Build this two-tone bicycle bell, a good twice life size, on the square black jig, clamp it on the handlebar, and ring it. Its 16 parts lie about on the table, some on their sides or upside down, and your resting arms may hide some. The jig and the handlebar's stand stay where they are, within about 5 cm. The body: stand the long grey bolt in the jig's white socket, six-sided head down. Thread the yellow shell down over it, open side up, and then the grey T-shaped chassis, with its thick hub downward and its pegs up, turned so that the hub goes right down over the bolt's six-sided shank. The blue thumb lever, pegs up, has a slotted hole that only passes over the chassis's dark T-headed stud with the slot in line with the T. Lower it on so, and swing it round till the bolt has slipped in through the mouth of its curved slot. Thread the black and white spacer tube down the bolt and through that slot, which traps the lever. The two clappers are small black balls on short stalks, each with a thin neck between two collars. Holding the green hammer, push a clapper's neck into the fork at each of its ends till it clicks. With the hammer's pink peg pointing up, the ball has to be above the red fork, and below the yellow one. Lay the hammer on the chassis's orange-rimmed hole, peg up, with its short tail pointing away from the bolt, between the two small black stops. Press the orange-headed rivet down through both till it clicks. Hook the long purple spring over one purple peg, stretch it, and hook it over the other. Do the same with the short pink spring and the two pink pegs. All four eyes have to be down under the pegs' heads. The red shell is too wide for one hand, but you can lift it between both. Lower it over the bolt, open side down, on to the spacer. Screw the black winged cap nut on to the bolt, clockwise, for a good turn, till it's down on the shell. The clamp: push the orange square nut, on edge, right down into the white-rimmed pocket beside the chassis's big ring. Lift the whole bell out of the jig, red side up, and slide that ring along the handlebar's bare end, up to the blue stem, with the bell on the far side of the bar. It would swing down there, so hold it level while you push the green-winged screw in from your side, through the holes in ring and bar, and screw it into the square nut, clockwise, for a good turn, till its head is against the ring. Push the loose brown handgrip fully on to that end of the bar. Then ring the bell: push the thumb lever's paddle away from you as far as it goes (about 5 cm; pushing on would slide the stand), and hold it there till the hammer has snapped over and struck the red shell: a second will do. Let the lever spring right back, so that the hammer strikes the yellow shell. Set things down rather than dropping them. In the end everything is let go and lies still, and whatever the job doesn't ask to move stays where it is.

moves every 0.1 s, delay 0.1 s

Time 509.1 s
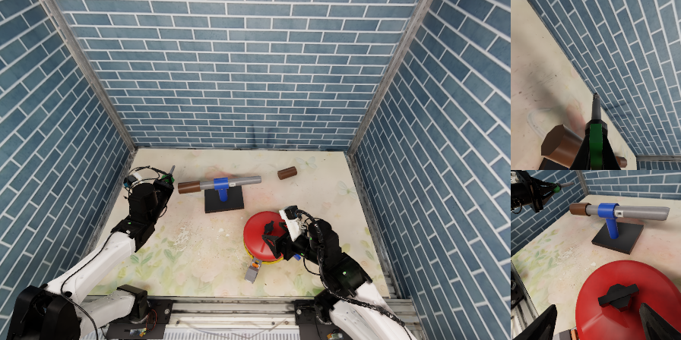C551 R518670328430539559570525566078 L424668376501529596549416525009

R507501507525503502500 L501498500
R504496507519503502500 L500498500
R504495507516503502500 L500498500
R504496506514503502500
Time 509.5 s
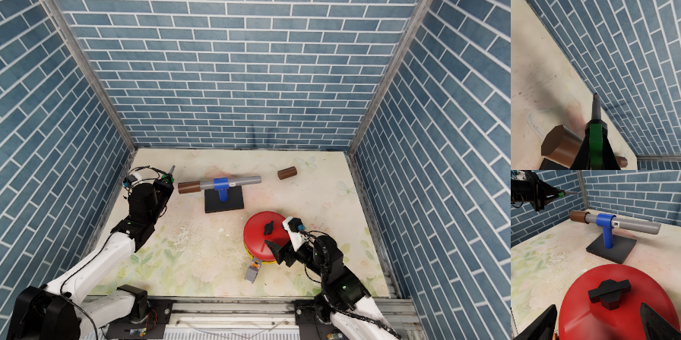C551 R520674328430526566570511570078 L424668376501529596550417524009

R505500505514503502500
R505502504513503502500
R505502504513503502500
R505501504513504503500
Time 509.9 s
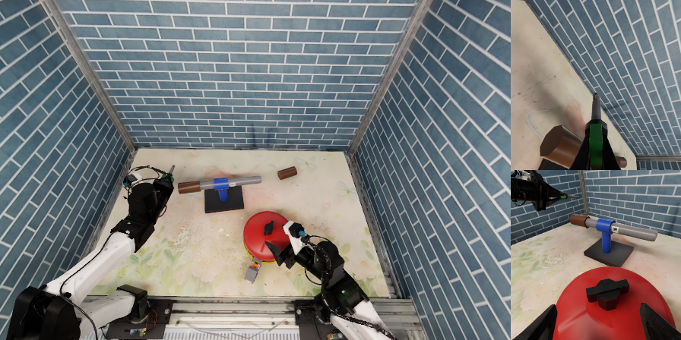C551 R520676328429521567570505572078 L424667376501528596550417524009

R505499505510504503500
R504497505508504503500
R503494506506503502500
R502495505505503502500
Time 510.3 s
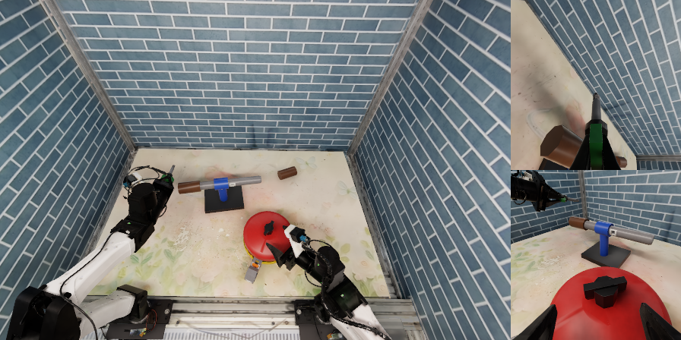C551 R521677328430516569570501571078 L424667376501528596550417524008

R502496505504503502500
R502497504504503502500
R502497504503503502500
R502497503502502502500
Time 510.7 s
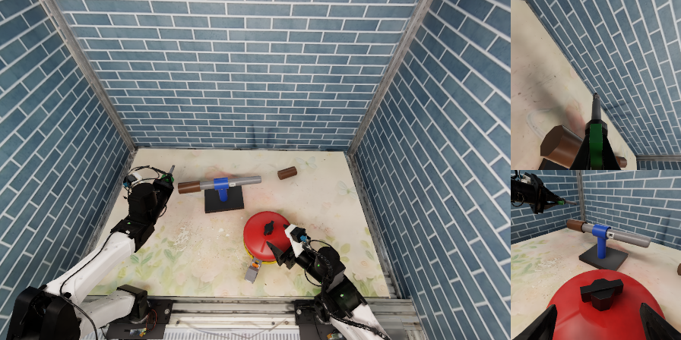C551 R521677329431514571572499570078 L424667376501528596550417524008

R501497501
hold
hold
hold
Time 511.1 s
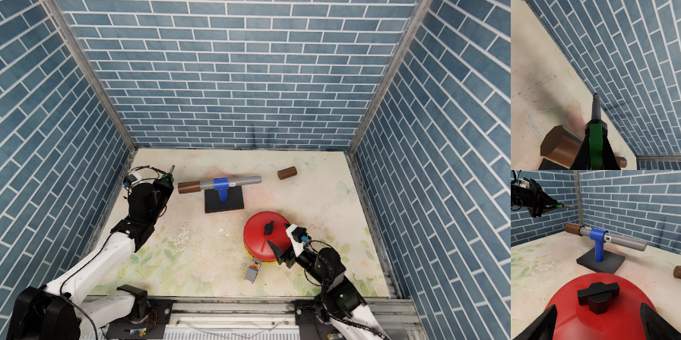C551 R522676329432512572572499569078 L424667376501528596550417524008

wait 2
R494507506499498500500
R490512511
R487515513499497500500
R487508512501496501500
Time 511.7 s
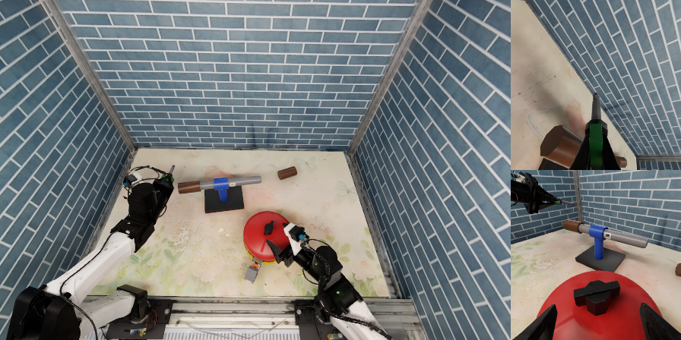C551 R521680331432515572572499569078 L424667376501528596550417524008

R488496509504496503500
R489490508505496504500
R490491506505496504500
R492493503504496503500
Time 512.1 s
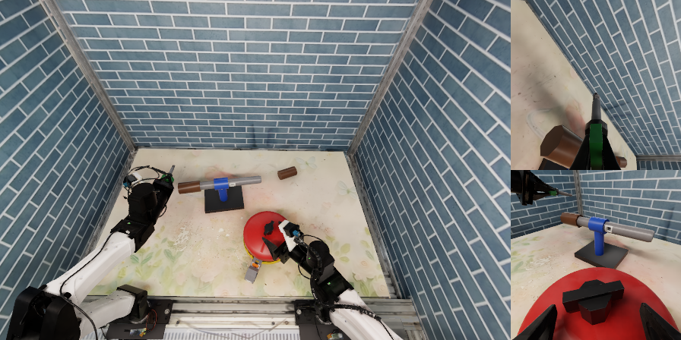C551 R518683335431516571572500570078 L424667376501528596550417524008

R492494503503497502500
R491494503503497502500
R490496504502497501500
R492496504
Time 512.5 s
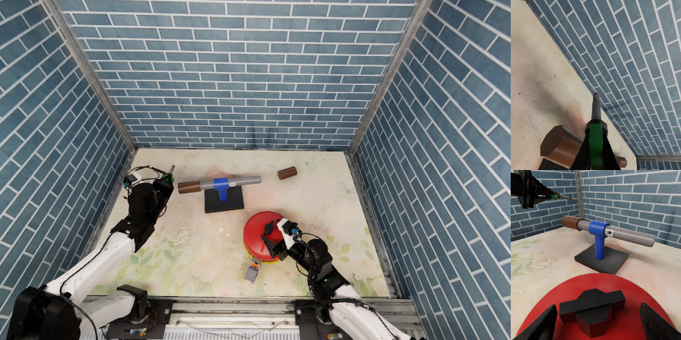C551 R516684337430515570571500570078 L424667376501528596550417524008

R494494502502498501500
R495491500503498502500
R495492499502498502500
R495494499
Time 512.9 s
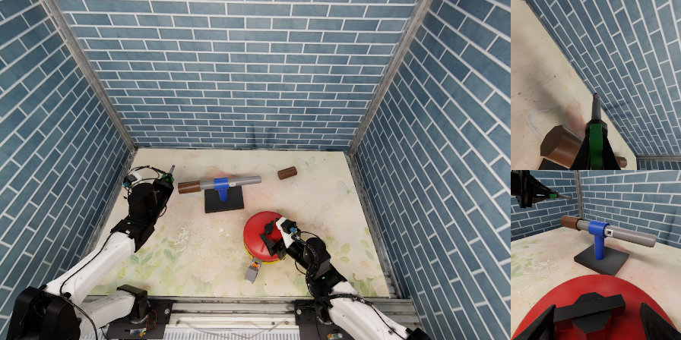C551 R516683338430514570571499570078 L424667376501528596550417524008

R496496499
R497497499
R498496499
R498496500
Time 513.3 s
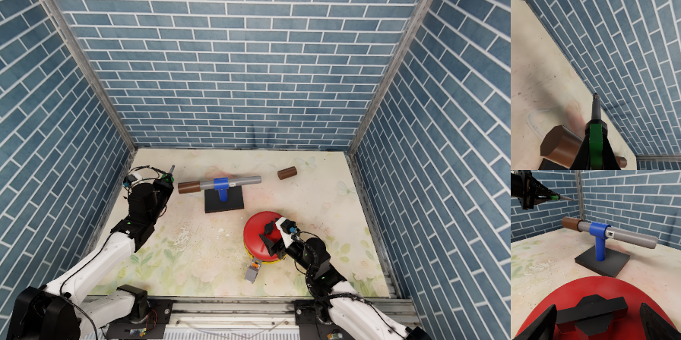C551 R515683338430513570571500571078 L424667376501528596550417524008

R498496500
R498496500
R498496500
R499498500
hold
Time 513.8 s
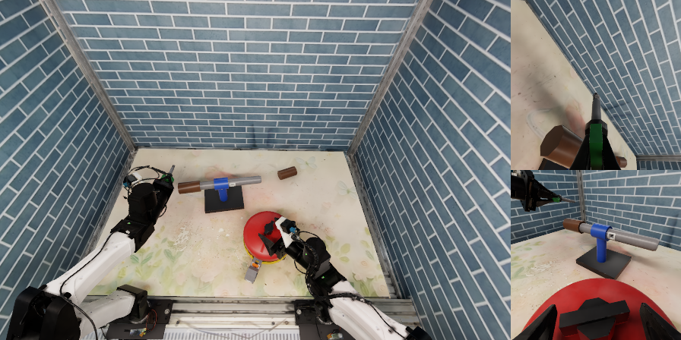C551 R515682337429513569570500571078 L424667376501528596550417524008

hold
hold
R500500500500500500460
R501500500500500500460
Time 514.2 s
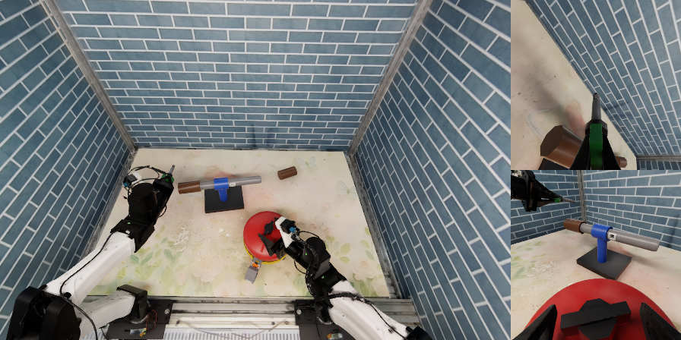C551 R515682337429513569570500572069 L424667376501528596550417524008

R501500500500500500460
R501500501500501500460
R501500501500501500460
R501500501500501500460
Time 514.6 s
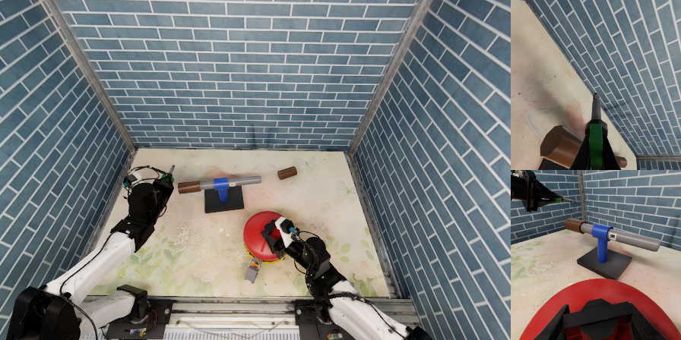C551 R515682337429513569569500572054 L424667376501528596550417524008

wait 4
R500497500
R500494500
R500492500
R500490500501500500490
R499487501503500502490
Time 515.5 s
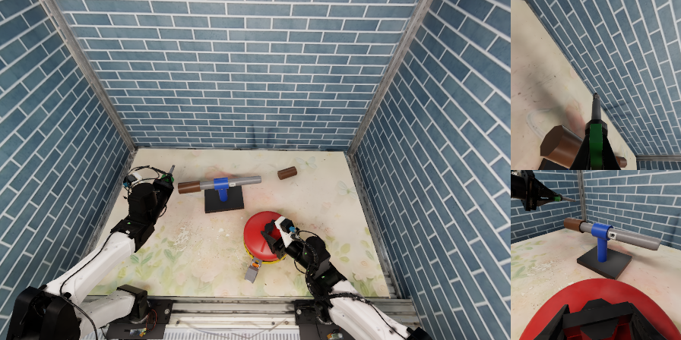C551 R515682337429514569570500572054 L424667376501528596549416524008

R497483502505499504490
R496480503507499505490
R496476503508499506490
R497472503507499506490
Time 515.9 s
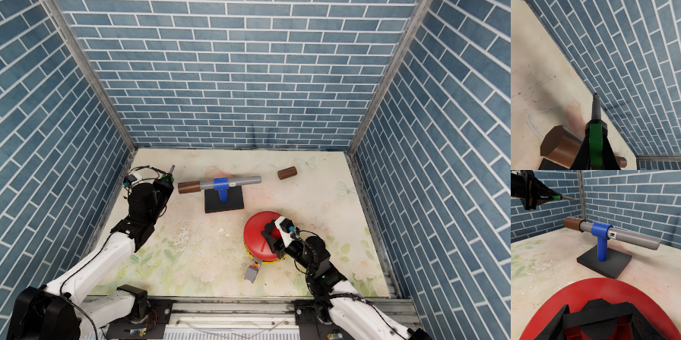C551 R515682337429514569570500572054 L424667376501528596549416524008

R498468501505499504490
R499467500503499503490
R499465499505499503490
R498465500507499505490
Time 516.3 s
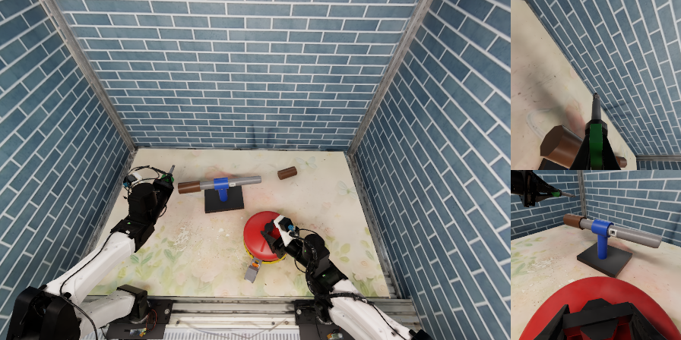C551 R515682337429518568569500572054 L424667376501528596549416524008

R498465501508499507490
R498465502508499508490
R498465502508499508490
R497465501508499508490
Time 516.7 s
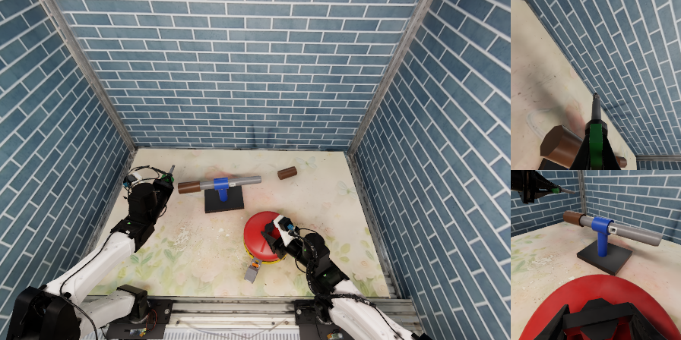C551 R515682337429520568569500572054 L424667376501528596549416524008

R496465500509499508490
R496465501509499508490
R498465502509499508490
R498462501509499508490
R497460501508499508490
R496457501509498508490
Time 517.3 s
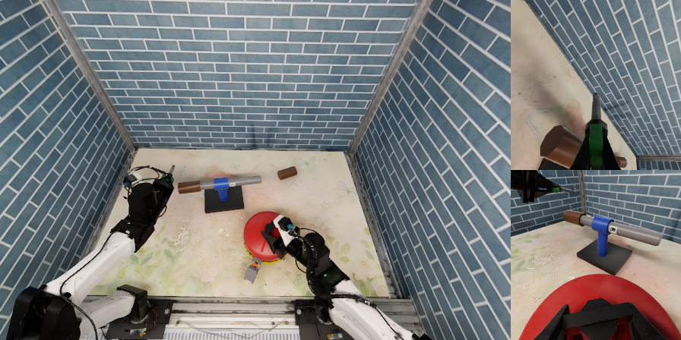C551 R515682337430521568569499572054 L424667376501528596549416524008

R495455504511497509490
R495452506513496510490
R493449507514495511490
R492446506515496510490
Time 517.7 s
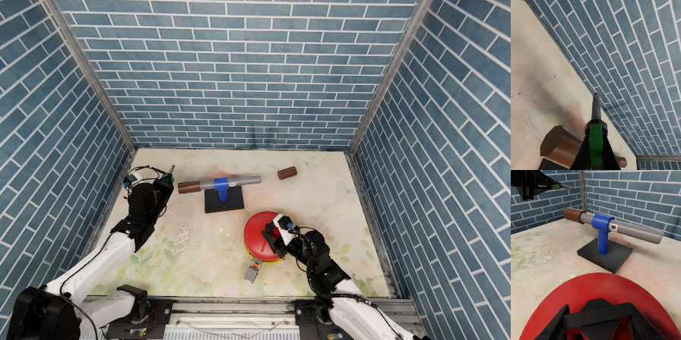C551 R515682337429523567569500573054 L424667376501528596549416524008

R493443504515497509490
R496441500514500507490
R496438500515501508490
R497435501518502510490
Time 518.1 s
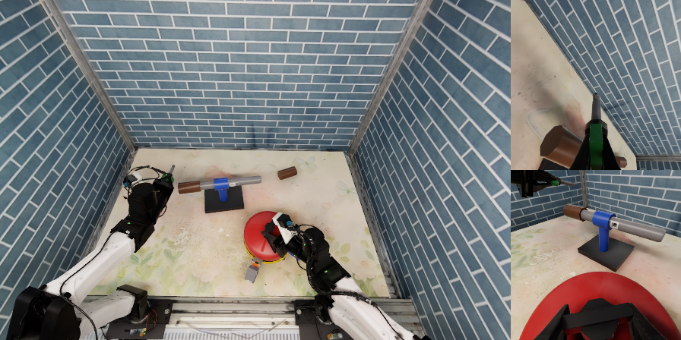C551 R515681337429526566568500573054 L424667376501528596549416524008

R497437502518501510490
R497446504516500509490
R496448504516500509490
R496448504516500510490
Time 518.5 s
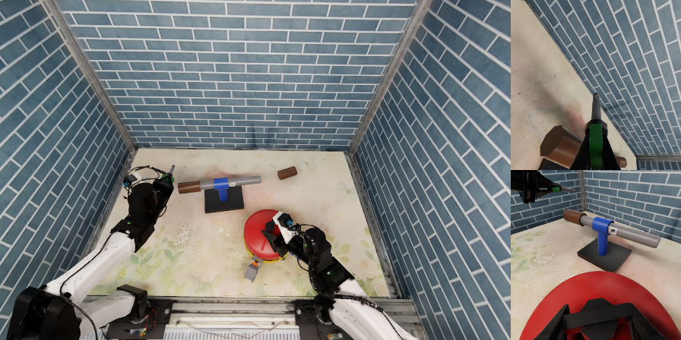C551 R515678337430525567569499572054 L424667376501528596549416524008

R496448504516500510490
R496448504516500510490
R496448504516500510490
R496449504516499510490
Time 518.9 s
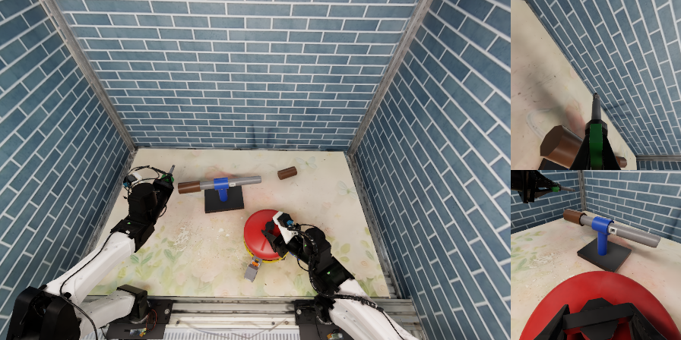C551 R515678337430526567569499572054 L424667376501528596549416524008

R497449504516499510490
R496449504517499510490
R496449504517499510490
R496452505517499511490
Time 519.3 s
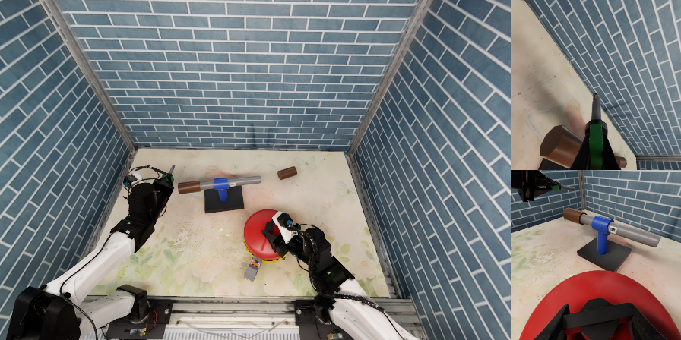C551 R515678337431526567569499572054 L424667376501528596549416524008

R496455505516499511490
R496456505516499510490
R496456504516499510490
R496456504516499510490
R496456504516499510490
R496456504516499510490
R496456505516499510490
R496456504516499510490
R496456504516499510490
R496456504516499510490
R496457504516499510490
R496455504516499510490
R496454504515499509490
R497453504513500508490
R499465501507501504490
R502507502495503497490
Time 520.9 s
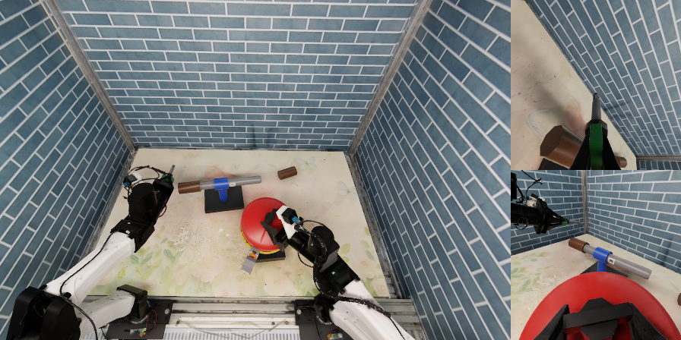C551 R514657337428505569568493573054 L424667376501528596549416524008

R500550507483505491490
R497575511477505487490
R497578511477504486490
R500575512479505486490
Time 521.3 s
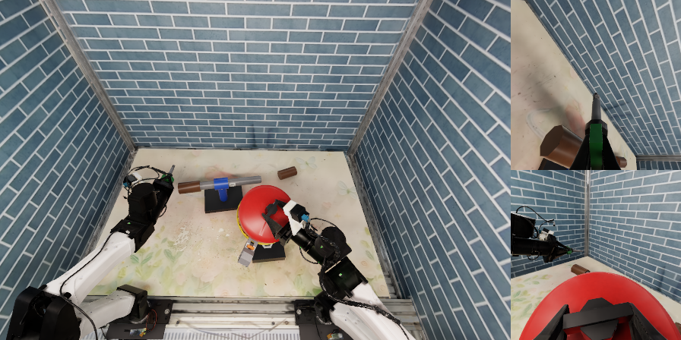C551 R514646335427495568568492573054 L424667376501528596549416524008

R501571512481505487490
R501570512482505487490
R501569512482505487490
R502566510483505488490
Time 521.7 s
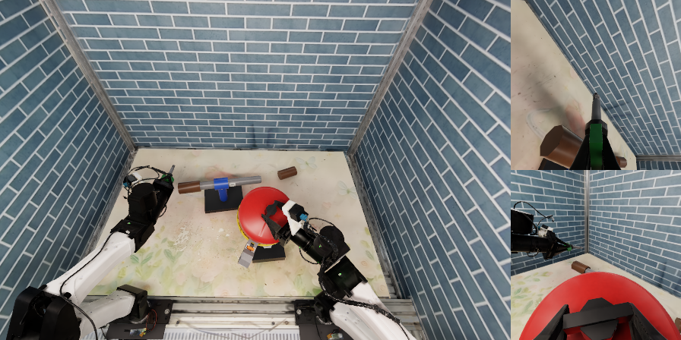C551 R514647336427498569569493572054 L424667376501528596549416524008

R502560507485504489490
R502545502489502492490
R500525500494500495490
R499508498
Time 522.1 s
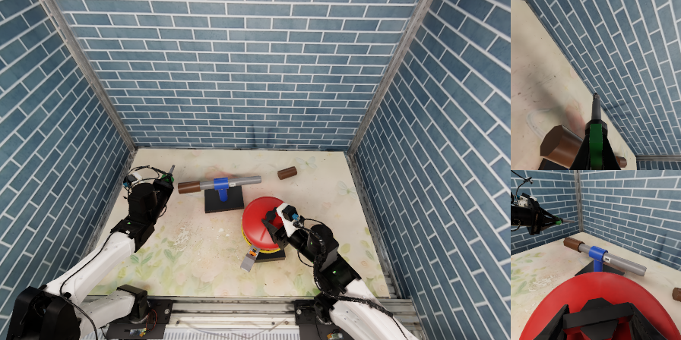C551 R515662338431515571572496570054 L424667376501528596549416524008

R498498498
R498497498
R498497499
R499497499
R499497500
R499496500
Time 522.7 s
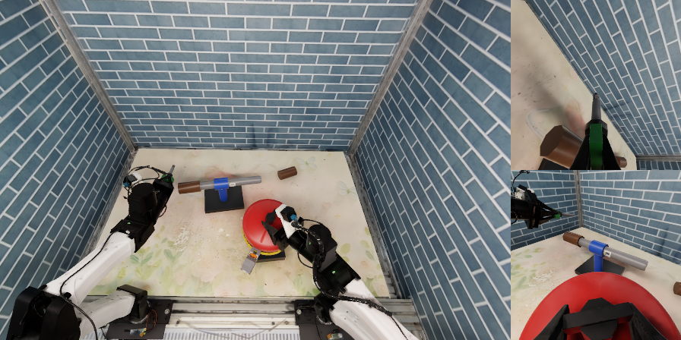C551 R515664338432517571572496570054 L424667376501528596549416524008

R499496500
R499497499
R499498499
hold
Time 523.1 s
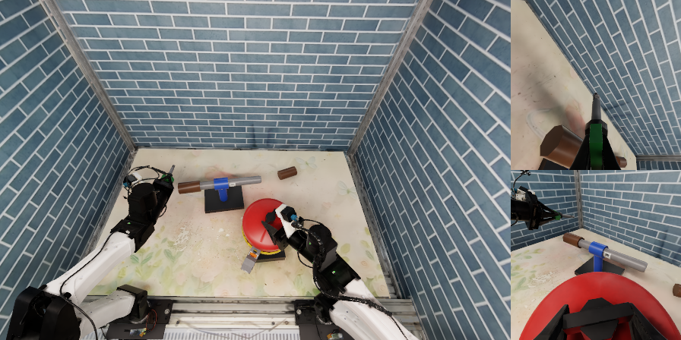C551 R515663338431515571572496570054 L424667376501528596549416524008

hold
hold
R495505504498500500490
R490509509496500499490
R487514514494500498490
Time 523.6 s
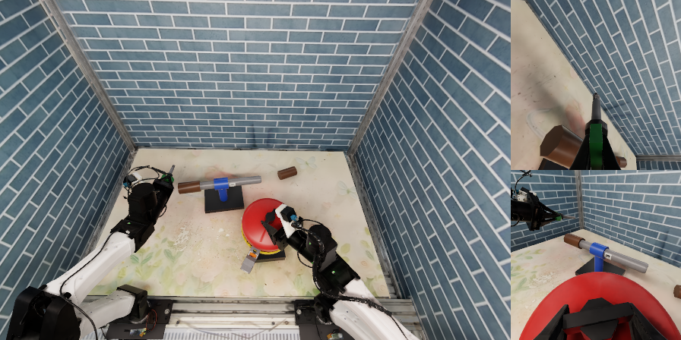C551 R514664338431515570571496571054 L424667376501528596549416524008

R487515517493501498490
R488512517493502498490
R487504517495502500490
R491495514498502502490
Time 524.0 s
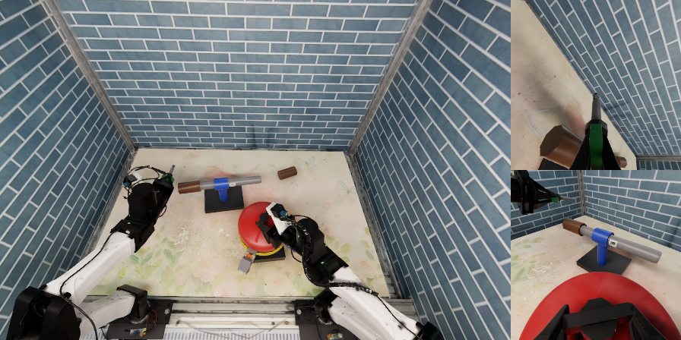C551 R510673342431526567569499572054 L424667376501528596549416524008

R494491513500503503490
R496493511500503502490
R497497509500503502490
R498500507499503502490
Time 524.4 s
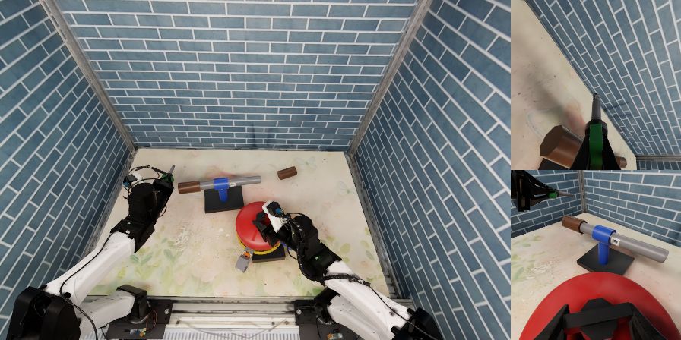C551 R507674344430527567569500572054 L424667376501528596549416524008

R500503506499503501490
R501507505499503501490
R502509504498503501490
R502512503497503500490
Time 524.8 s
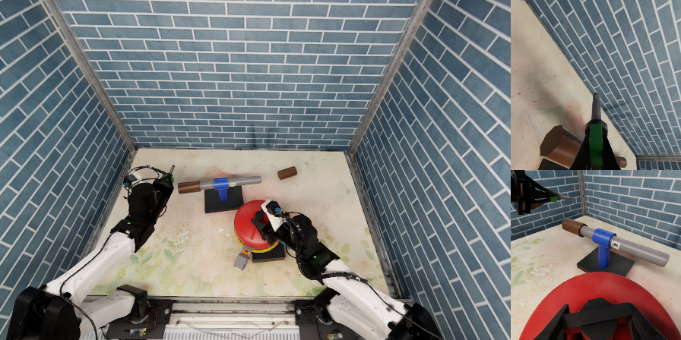C551 R506674345430525567569499572054 L424667376501528596549416524008

R502513503497503500490
R502515503497503499490
R503515503496503499490
R503515503495503498490
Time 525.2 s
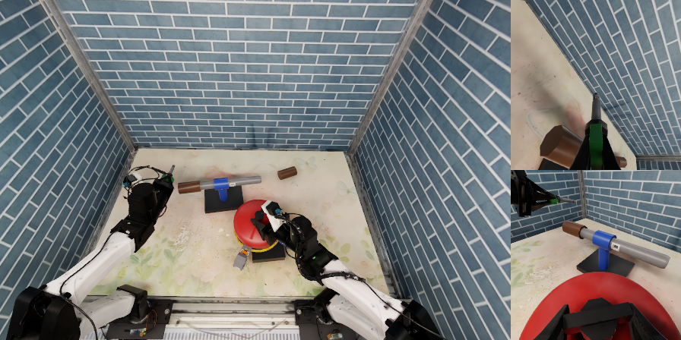C551 R506674345429522567569499572054 L424667376501528596549416524008

R504515502495503498490
R504515502494503497490
R504515502494503497490
R504515502494503497490
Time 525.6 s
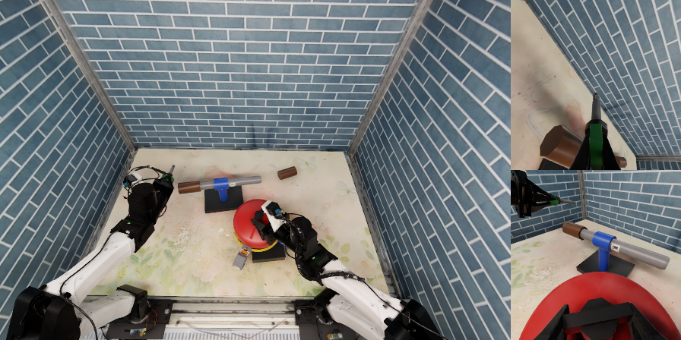C551 R506674345429521568569499572054 L424667376501528596549416524008

R503515502494503497490
R503515501495502497490
R503514500495501497490
R503514500495501496490
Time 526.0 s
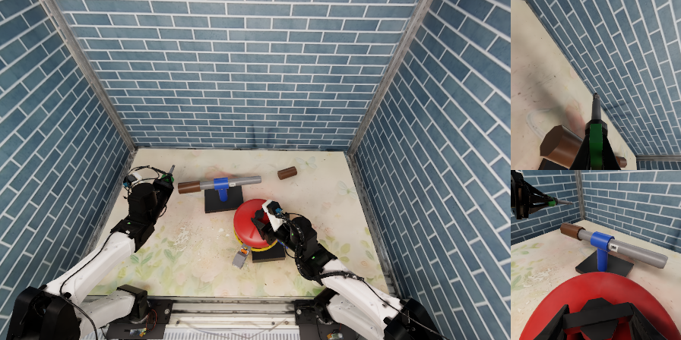C551 R506674346430521569570500571054 L424667376501528596549416524008

R502514499496501496490
R502514499496501496490
R502514499496501496490
R502513499496501497490
R502513499496500497490
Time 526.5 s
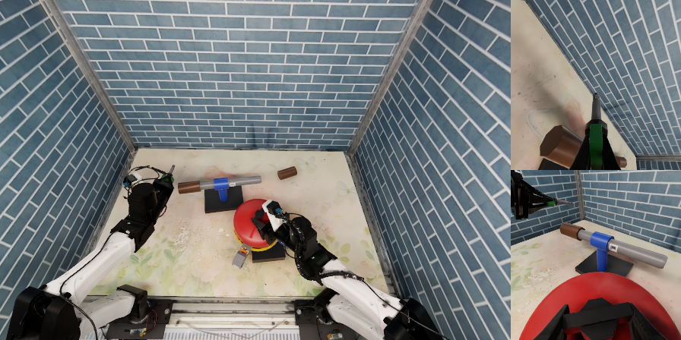C551 R506674346431521569570500571054 L424667376501528596549416524008

R502513499496500497490
R502512499496500497490
R502511498497500497490
R502510498497500497490
R502510498497500497490
R502511499497500497490
R502510499497500497490
R502509498497500498490
R501508498497500498490
R501508498497500498490
R501509498499500500508
R501508498501500502500
R501507498503500503500
R501507499504500504500
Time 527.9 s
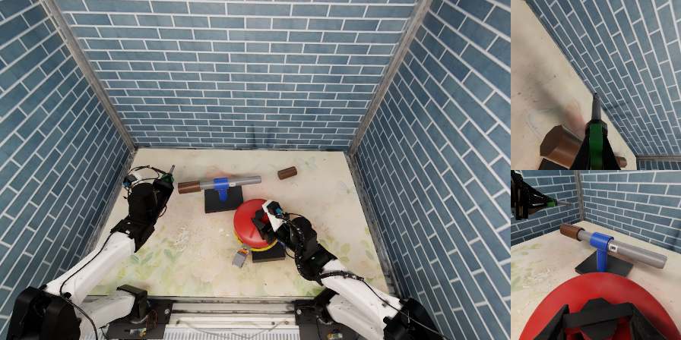C551 R506674346430519569571500571054 L424667376501528596549416524008

R501507499505500505500
R500506499505500506500
R500506499505500506500
R500506499505500505500
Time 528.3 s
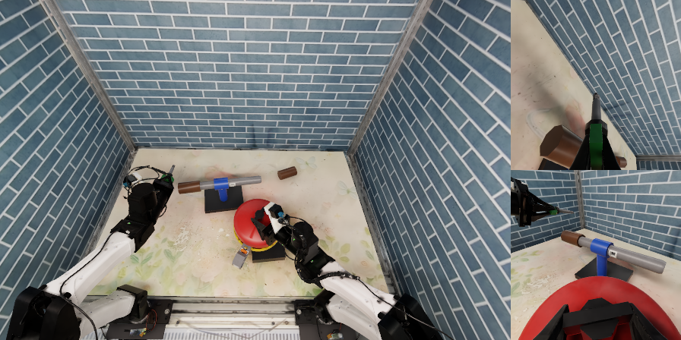C551 R506674346430511570571500571054 L424667376501528596549416524008

R501506499503500504500
R501507498
R501507498
R501507498
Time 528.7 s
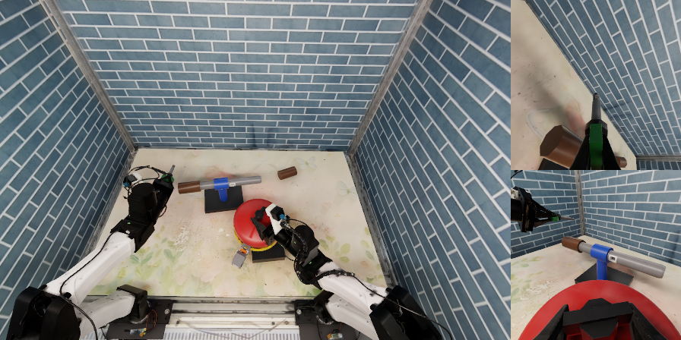C551 R506674346429506571571500571054 L424667376501528596549416524008

R501507498
R501507498
R501507498
R501507498
R501507498500500501500
R501507498501500502500
R501507498
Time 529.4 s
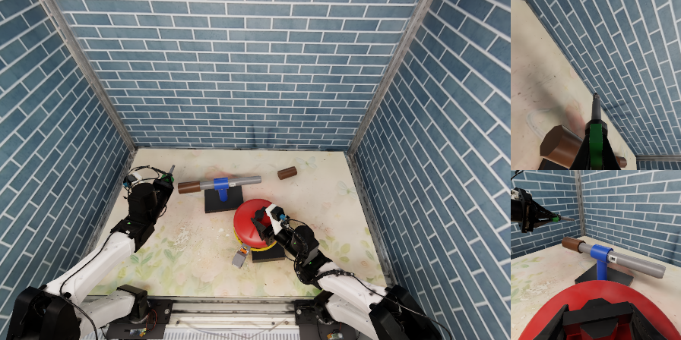C551 R506674346429505571571500571054 L424667376501528596549416524008

R501507498
R502507498
R502507499
R502507499
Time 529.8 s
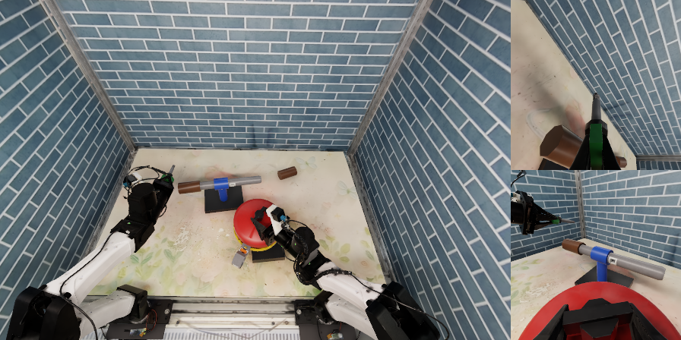C551 R506674346429503571571500571054 L424667376501528596549416524008

R501507498
R501507498
R501507498
R502507499
R502505499499500499490
R502503499
R501500498
R500499498
R499491498499499500490
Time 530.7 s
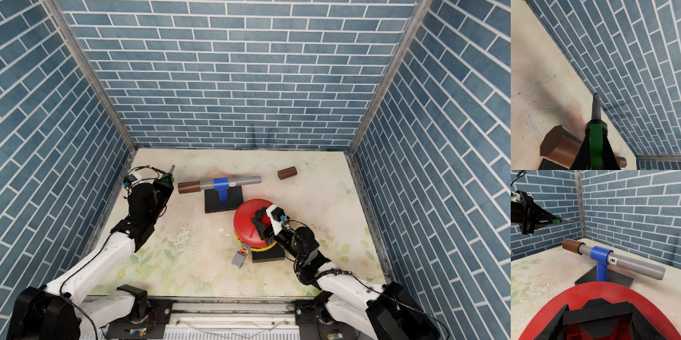C551 R506674346429504571571500571054 L424667376501528596549416524008

R498483499
R497475499502499502490
R497468499503498503490
R498469500505499505490
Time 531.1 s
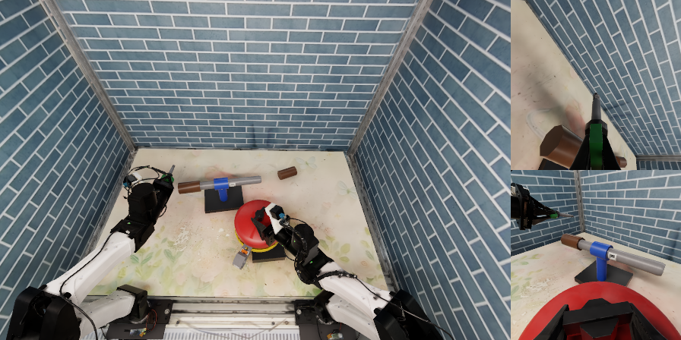C551 R506674346430510571571500570054 L424667376501528596549416524008

R497469499507498506490
R496469499508498507490
R497469500508498507490
R497469500508498507490
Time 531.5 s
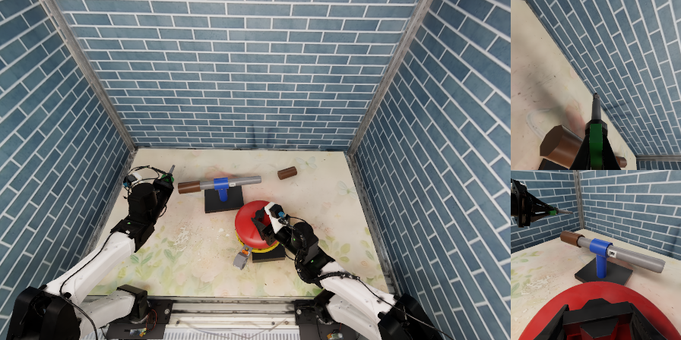C551 R507674346430513570571501570054 L424667376501528596549416524008

R497469499509498507490
R496469499509498507490
R497470499509498507490
R497470500509499507490
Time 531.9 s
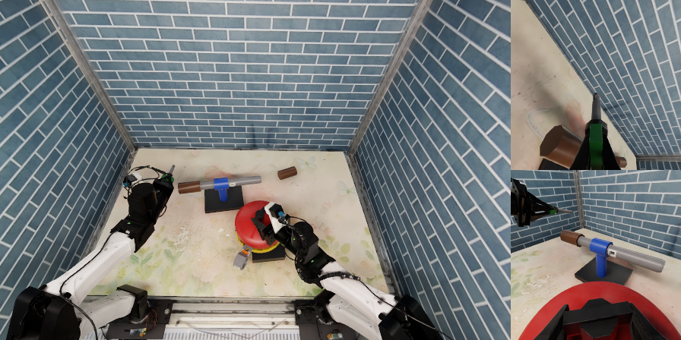C551 R507674346430513570571501570054 L424667376501528596549416524008

R497470500509499507490
R497471500509499507490
R497471501509499507490
R497471501508499507490
R497472501508499507490
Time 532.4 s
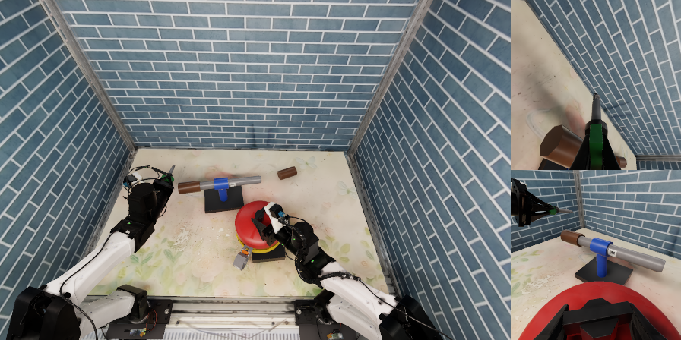C551 R506674345430513570571501571054 L424667376501528596549416524008

R498472502508500507490
R499475502508500506490
R500479501507500506490
R500483501506500505490
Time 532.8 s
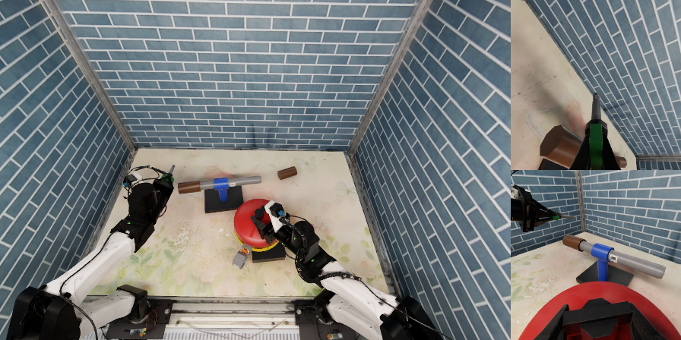C551 R506671346429510570570500571054 L424667376501528596549416524008

R500487501504500504490
R501493501502501502490
R501497501
hold
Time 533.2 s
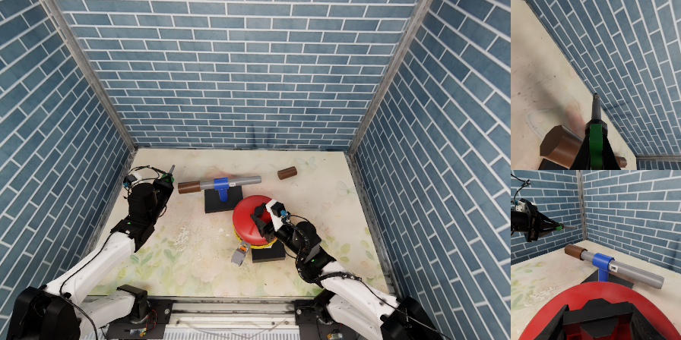C551 R506667346429504570570500572054 L424667376501528596549416524008

hold
R501502501
R501502501
R501489508500499500490 L512505495502498496492
R501476515500497500490 L523509490503497492492
R501465520500495499490 L530514486504496489492
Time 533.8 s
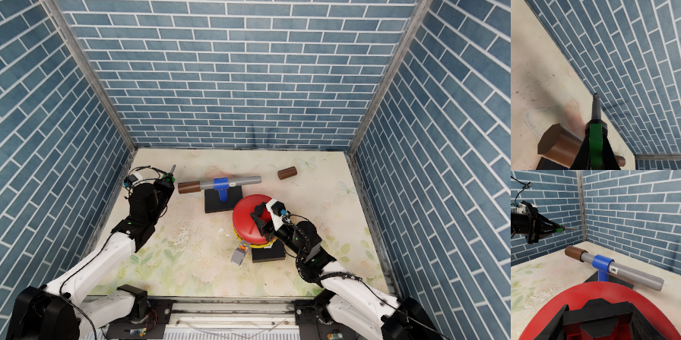C551 R506665347428503570570500572054 L427667376503527596548415523008

R499476515498495498490 L517513489503494491492
R496487513495493496490 L513512490504491489492
R495497514492492494490 L516512489505490488492
R494496519490491493490 L522518487504490487492
